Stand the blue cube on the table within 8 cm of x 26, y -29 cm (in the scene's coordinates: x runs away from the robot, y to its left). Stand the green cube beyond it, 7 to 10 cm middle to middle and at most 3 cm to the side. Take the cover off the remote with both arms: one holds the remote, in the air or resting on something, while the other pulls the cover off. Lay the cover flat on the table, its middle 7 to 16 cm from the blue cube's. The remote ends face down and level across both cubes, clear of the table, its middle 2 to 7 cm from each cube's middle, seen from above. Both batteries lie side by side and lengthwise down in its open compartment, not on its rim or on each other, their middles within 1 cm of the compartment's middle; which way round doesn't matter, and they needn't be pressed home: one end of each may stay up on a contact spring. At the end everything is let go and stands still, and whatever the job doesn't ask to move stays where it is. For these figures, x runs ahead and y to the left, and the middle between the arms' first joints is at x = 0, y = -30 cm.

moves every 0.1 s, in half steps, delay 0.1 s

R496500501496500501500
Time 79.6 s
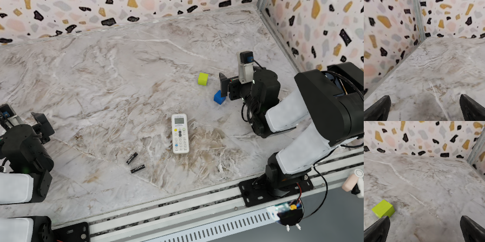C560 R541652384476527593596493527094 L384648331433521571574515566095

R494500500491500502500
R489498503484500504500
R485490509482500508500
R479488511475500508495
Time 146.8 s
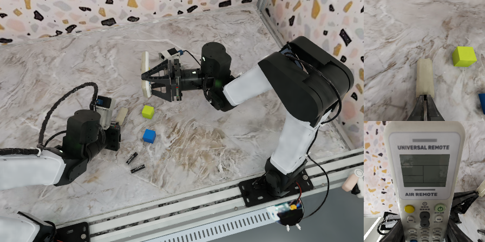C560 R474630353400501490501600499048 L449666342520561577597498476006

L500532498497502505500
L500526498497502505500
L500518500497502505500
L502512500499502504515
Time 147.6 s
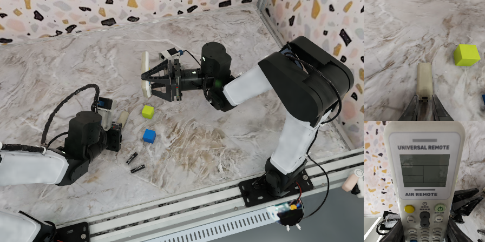C560 R474630353400501490501600499048 L449668342520560577597498476020

L497482481495502505500
L495466478496498493500
L494464474494496482500
L498478475489494468500
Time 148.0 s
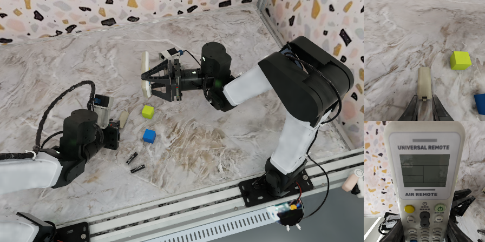C560 R474630353400501490501600499048 L449661342521557580597497476020

L500492475483494461500
L506492483483494452500
L513484489486494449500
L518482492487496445506
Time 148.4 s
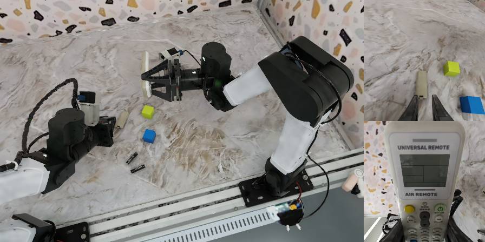C560 R474630353400501490501600499048 L447656340528552581596478482020

L521480497490498444506
L524476504490500442510
L527470507492500440507
L530464512495504439510
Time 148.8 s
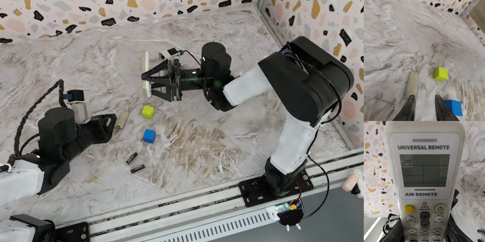C560 R474630353400501490501600499048 L448653340537547580587453487030

L531466514495506439507
L531468516492508440510
L535464517491512440507
L536456521492514440510
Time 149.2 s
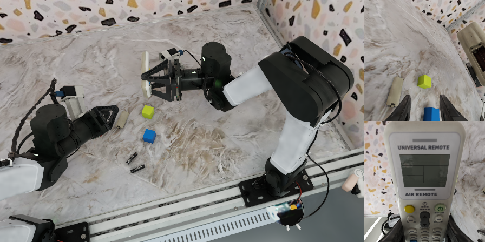C560 R474630353400501490501600499048 L450648343548537580571430490042

L537450526492516440507
L537440532494520441511
L539434535496522441508
L538436530494526443512
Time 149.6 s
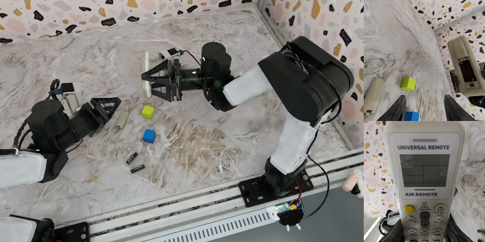C560 R474630353400501490501600499048 L453645346560527576548413493055

L539440526491530444508
L537444524489534448512
L536446521488536450508
L543446525487540455507
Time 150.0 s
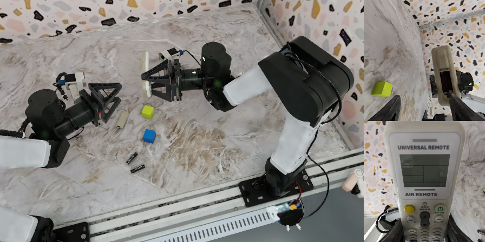C560 R474630353400501490501600499048 L457638351572513568523403495069

L551444527484544459500
L548458522488536472500
L538476512492526483500
L532496504494516492500
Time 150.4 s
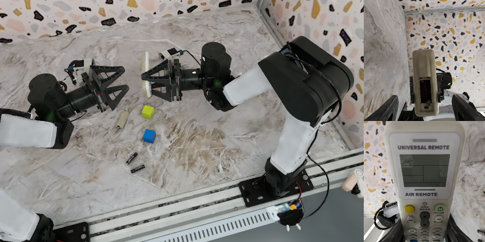C560 R474630353400501490501600499048 L462631357583502556504400498074

L527504507495512495500
L529506509497510497500
L523504508499508498500
L517504506498506500500
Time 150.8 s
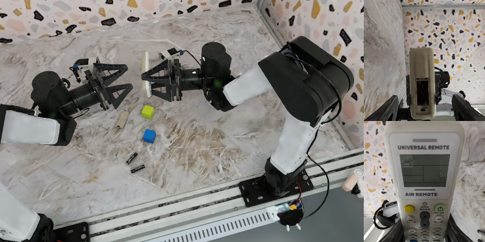C560 R474630353400501490501600499048 L465630357585501553501400500074

L513504505
L511504507
L511504507
L511504507
L511504505
L511504505
L511508505
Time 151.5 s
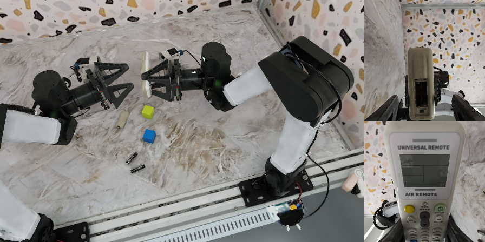C560 R474630353400501490501600499048 L465629357585500553501400499074

L510510502
L510510502
L510510502
L510510502
L516510508
L523512516496502501500
L535514523
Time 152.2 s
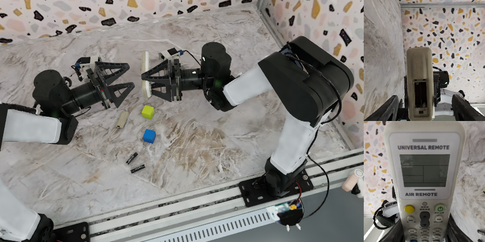C560 R474630353400501490501600499048 L466629357585500552500400499074

L538516528494498500500
L529518526492496500500
L523518524492496500500
L519518523492496500500
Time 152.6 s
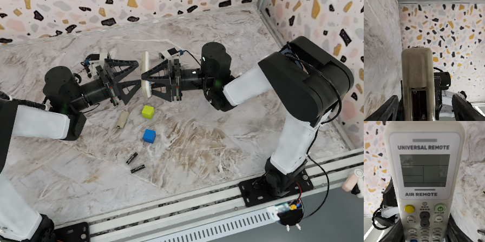C560 R474630353400501490501600499048 L472629360586499551500400498074

L521518524492496500500
L518518519491498502500
L516518518491498502500
L516518518493498502500
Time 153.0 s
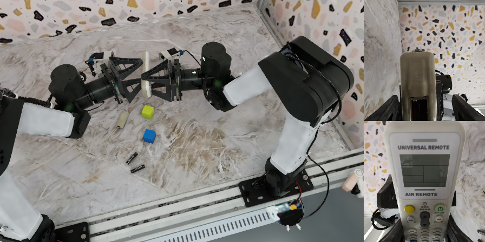C560 R474630353400501490501600499048 L474629361586499551500400499074

L518518519493498502500
L520520518493498502500
L516518517493498502500
L511518513493498502500
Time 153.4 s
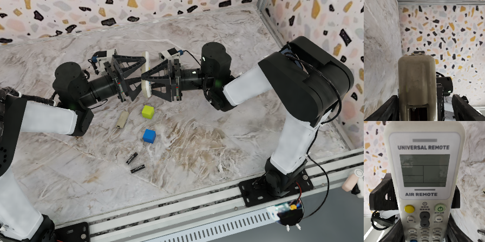C560 R474630353400501490501600499048 L476629363586500551500400499074

L505518512493498502500
L504518509493498502500
L504518509
L506518510496500501460
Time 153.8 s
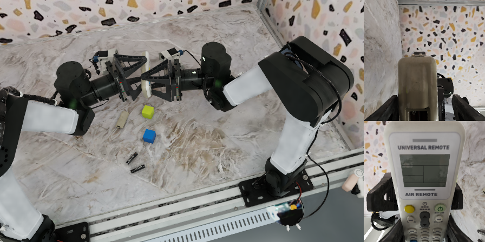C560 R474630353400501490501600499048 L477629363586500552500400500074

L506516508496500501460
L504512507498500501460
R500506500 L505506505500500502460
R500506500 L505506505500500502460
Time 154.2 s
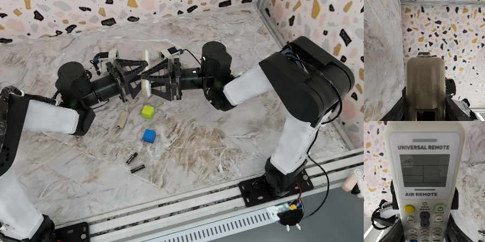C560 R474629353400501491501600500048 L477631364585501552500400502048

R500506500 L505506505500500502460
R500506500 L505506505
R500506500 L505506505
R500506500 L505506505
R500506500 L505506505
R499506498 L505506505
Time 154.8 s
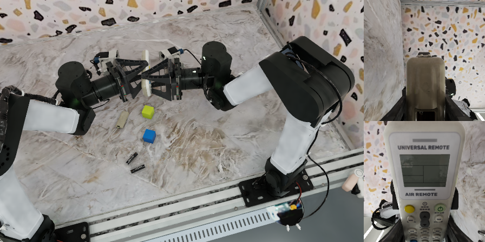C560 R474629353400500491501600500048 L477631364586501552500400502048

R499504498 L503506503
R499504498 L501506502
R500504500 L500506502
R498506500 L500506500
R498504500 L500506500
R499504498 L500506500
R498504500 L500506500
R498504500 L500506500
R498504500 L500506500
R498504500 L500506502
R498504500499500498527 L500506500
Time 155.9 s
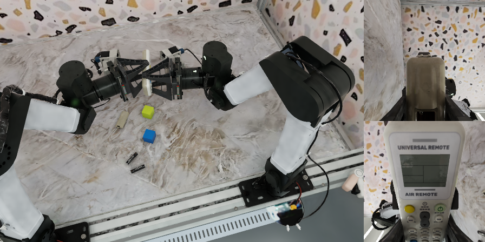C560 R474629353400500491500600500048 L477631364586501552500400502048

R500504500499500498527 L500506500
R500504500498500500524 L500506500
hold
R524500502 L496496499
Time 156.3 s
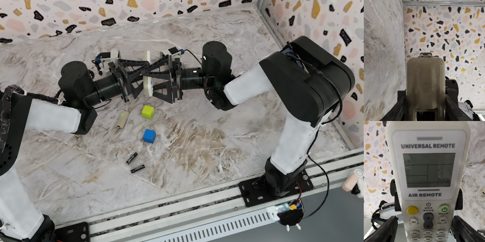C560 R474630353400501491501600499074 L477632364585503552502400502048

R550500505 L498494500
R572498518502506500500 L498494500
R584490526502512500500 L499494498
R581486529504514501500 L499494498
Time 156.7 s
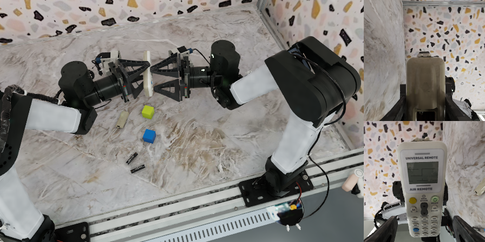C560 R481630357400501496502600498074 L477632365585503552502400502048

R574490533502516500500 L499500496498498501490
R569498538500518498500 L498504491495494505490
R567502544499520498500 L497508489494490509490
R551504527499514498500 L497504487494492509490
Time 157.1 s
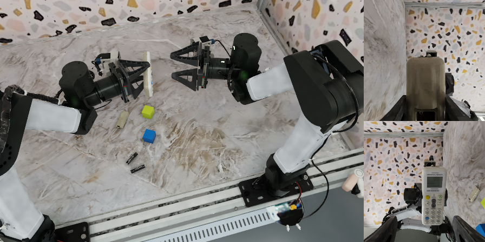C560 R493627366400500509500600500074 L477634365584505554503400505048

R550502529499516498500 L497498481495490513490
R553502534498518500500 L495494480496488516490
R561498544498522500500 L493500478495486519490
R551498536500518500500 L492500482496490516490
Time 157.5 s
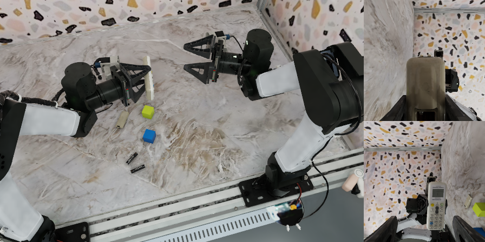C560 R502626374402500520500600499074 L477636363580513558510401509048

R548496537500516500500 L492508482493490519490
R551490544500518498500 L490512481491490520490
R560486556500522498500 L491512477490490524490
R550488548502518499500 L493506478493492519490
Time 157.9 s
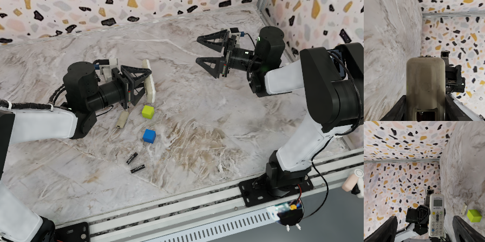C560 R511626381405501531500600498074 L477638362576523561519403514048

R527492523502508499500 L491512477491490527490
R509500506 L490516475490490532490
L488518472487490542490
L488514474488492547490
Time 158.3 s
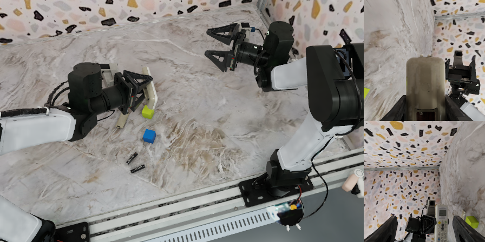C560 R516625386407501537500600498074 L476642358569538562532407521048

L487510478490494549490
L485512478489496551490
L484516475489498553490
L482516475488500555490
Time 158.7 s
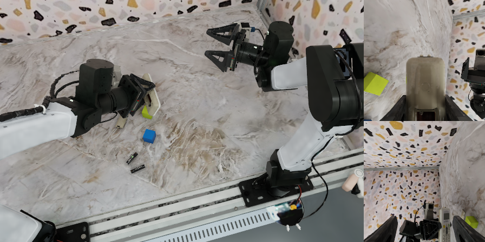C560 R516625386407501537501600499074 L476645355556556560552419527048

L479514476488504555490
L479514478488506555490
L477520478488506555490
L477530476486508556490
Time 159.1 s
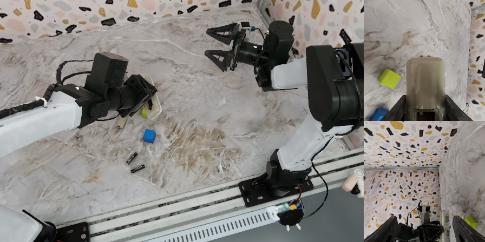C560 R516625386407501537501600499074 L476646353542571557572436527048

L476538473483510558490
L475534475483512558490
L473532475485512558490
L472532472487514559490
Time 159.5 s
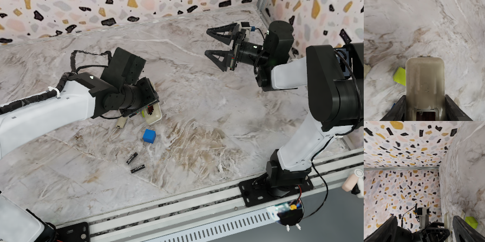C560 R516625386407501537501600499074 L475649351526582550587458524048

L471538470487516559490
L471542470486516556490
L471532476489510543490
L471526482491508537490
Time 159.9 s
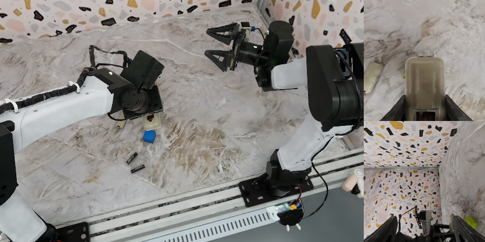C560 R516625386407501537501600499074 L475654348509589544597481517048

L472522487494506533490
L477518492495506530490
L480518491495502521490
L480518491496500516490
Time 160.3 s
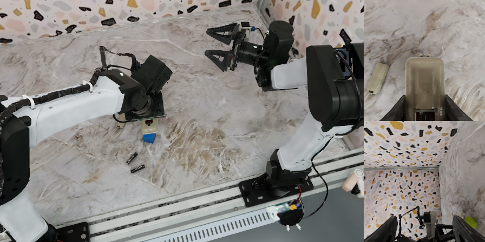C560 R516625386407501537501600499074 L474658348500591542599494512048

L482516491497498512490
L484520492498498510490
L484522492496496507490
L484520490496496507490
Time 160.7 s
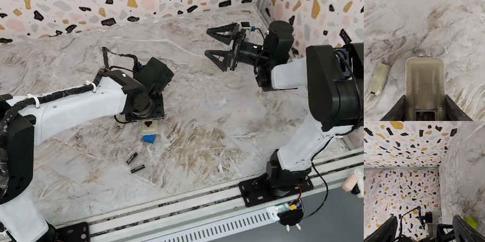C560 R516625386407501537501600499074 L473659348498591542599497511048

L484518490496496507490
L483516487496496507490
L483516487496496507490
L483516487496496507490
L483516487496496507490
L483516487496496507490
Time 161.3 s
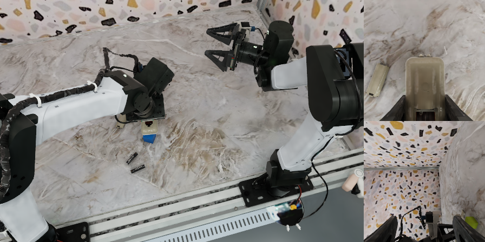C560 R516625386407501537501600499074 L473659348498591542599497511048

L484514490496496507490
L489508493497496505490
L493504494
L493502494
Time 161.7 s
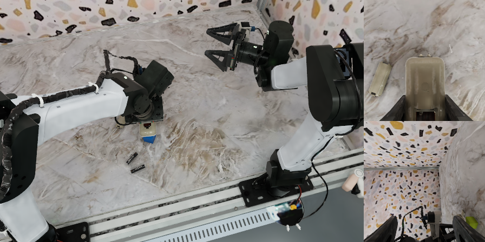C560 R516625386407501537501600499074 L472661347496591541599499511048

L493502494
L493500494
L495500495
L493500494
L493500494
L493500494
L493500494
L493500494
L495500495
L497500497
hold
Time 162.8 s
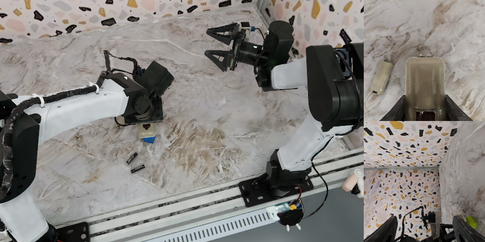C560 R516625386407501537501600499074 L471661346495591540599501512048

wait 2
L500504500
L500510500
L500514500
L500520500
L501518502
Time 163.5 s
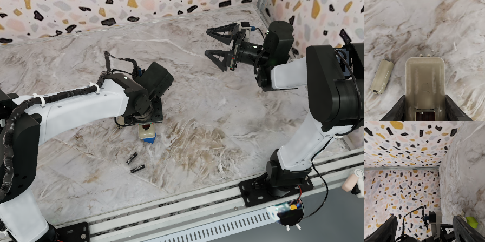C560 R516625386407501537501600499074 L471662346494592540599501512048

L503512503
L505504505503500497521
L505502505503500497521
L503502503503500497519
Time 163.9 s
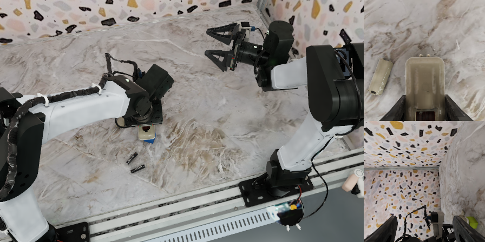C560 R516625386407501537501600499074 L471664346494592539599502512058

L503502503
L502484500
L501464502
L502428500498510501500
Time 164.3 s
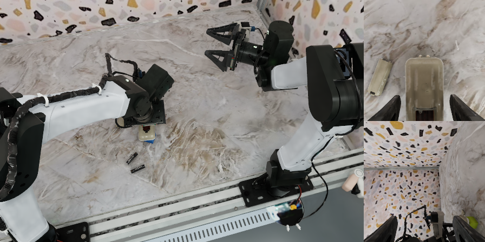C560 R516625386407501537501600499074 L471664346494592539599502512067

L503394503495518505500
L505368503492528506500
L500362492485536509500
L493374469479544511460
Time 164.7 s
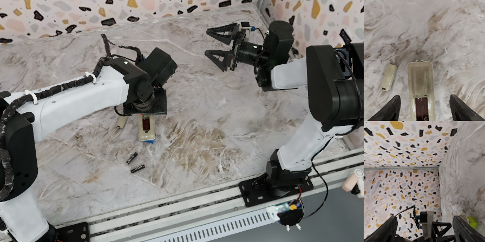C560 R516625386407501537501600499074 L473651349494592539600504506067

L486386451474548514460
L484416426471552515469
L484434409469556515490
L486456393472558512495
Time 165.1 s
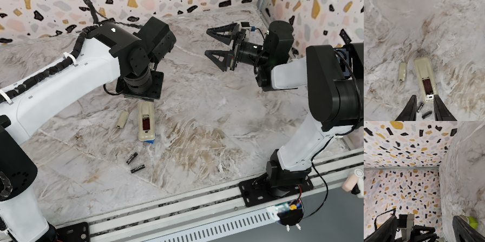C560 R516625386407501537501600499074 L472635346494594533598511485022

L491458388476560506500
L497466384481560503500
L495478383481558503500
L496490417484542500500
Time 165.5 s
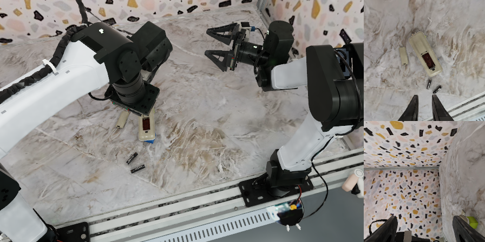C560 R516625386407501537501600499074 L471630332495597524590515459020

L497502423484542500500
L498510425484546500500
L498526419481552501500
L503534422480556497500
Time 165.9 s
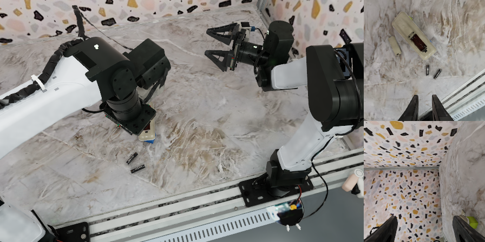C560 R516625386407501537501600499074 L470632321495598517579514441020

L507552442481552495500
L508568461483548494500
L514566477485542492500
L518564486488536489500
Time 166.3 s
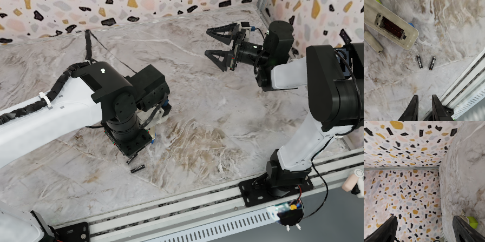C560 R516625386407501537501600499074 L468642312494599508563510423020

L522558493491532487500
L519558497488526489500
L517552496488524491500
L517544496490520491500
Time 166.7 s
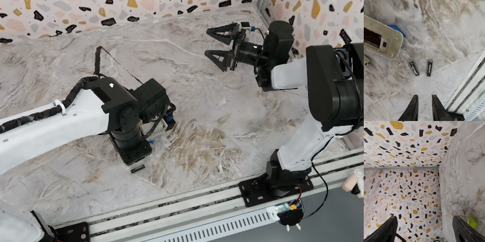C560 R516625386407501537501600499074 L469651311495600505552507415020

L514536495492516492500
L512524495492512492500
L510522494492508492500
L506522493491506494500
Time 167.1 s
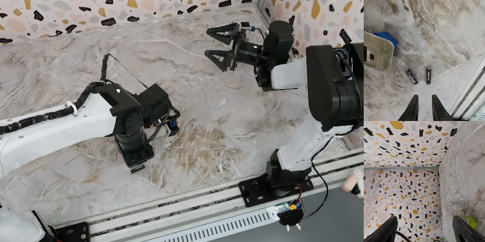C560 R516625386407501537501600499074 L470656312496600504546505412020

L504526491491504494500
L504526491491504494500
L504526491493504494500
L506520491493504494500
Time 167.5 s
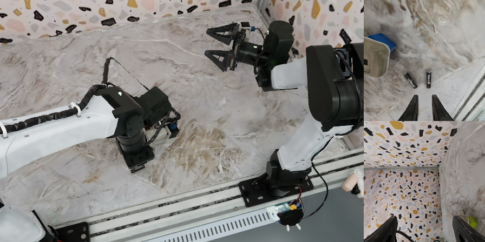C560 R516625386407501537501600499074 L470659312497600503545505411020

L506514493493502494500
L506510493493502494500
L504508491493502496500
L502508490491502496500
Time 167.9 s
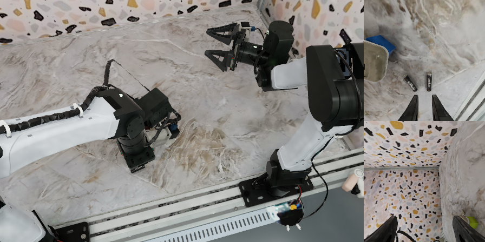C560 R516625386407501537501600499074 L470660312497600504545505411020

L503508488491502496500
L503506488491502496500
L503506488493502496500
L503506488493502496500
L503506488493502496500
L503506488493502496500
L502506490493502496500
L502504490493502496500
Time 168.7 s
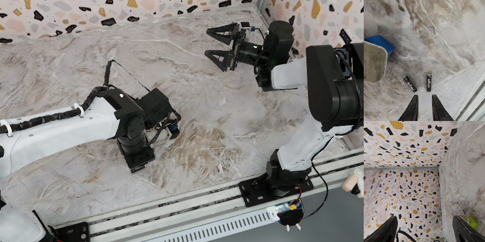C560 R516625386407501537501600499074 L470660312497600503545504411020

L502504492495502497500
L501504494
L501502496
L501502496
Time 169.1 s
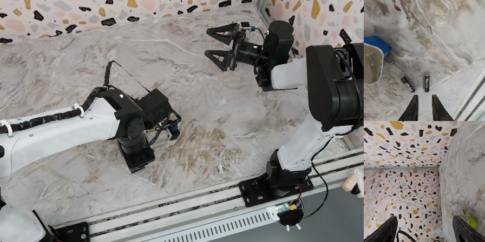C560 R516625386407501537501600499074 L471660311498600502545502410020

L501502496
hold
hold
hold
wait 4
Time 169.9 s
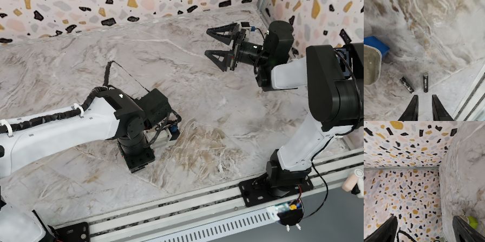C560 R516625386407501537501600499074 L471661311499600501544501410020

hold
L502512500
L504524501502498500500
L505534503
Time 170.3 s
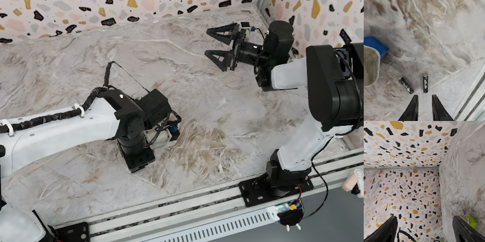C560 R516625386407501537501600499074 L471662310499600500544501410020

L507534504502496500500
L511528507
L511522507504496499500
L509516506504496499500
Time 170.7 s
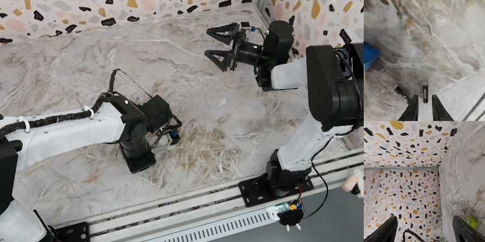C560 R516625386407501537501600499074 L471667310498600499544500410020

L507514504504496499500
L505514503
L503516503
L503514503
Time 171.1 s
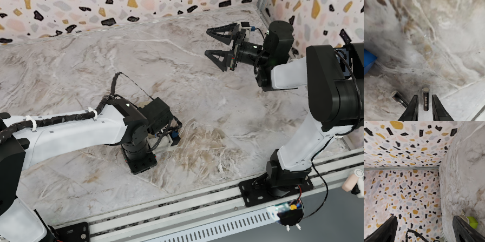C560 R516625386407501537501600499074 L471670311498600500545500411020

L505508503
L505504503
L503500503
hold
